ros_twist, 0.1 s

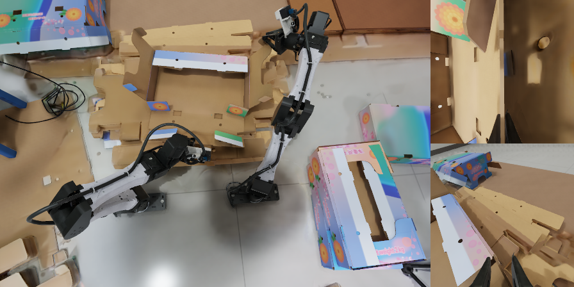R 541 -306 310, 65 67 -37, 68 -73 -12, 21. L 210 2 128, 61 -50 -61, -65 12 -75, 3. Camera -151 -29 1017, 36 -6 -93, -8 -100 3

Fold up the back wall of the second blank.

right_twist: {linear: {x: -0.002, y: 0.006, z: 0.008}, angular: {x: 0.00, y: 0.00, z: 0.00}}
right_gripper: {position: 0.021}
left_twist: {linear: {x: 0.000, y: 0.000, z: 0.000}, angular: {x: 0.00, y: 0.00, z: 0.00}}
left_gripper: {position: 0.000}
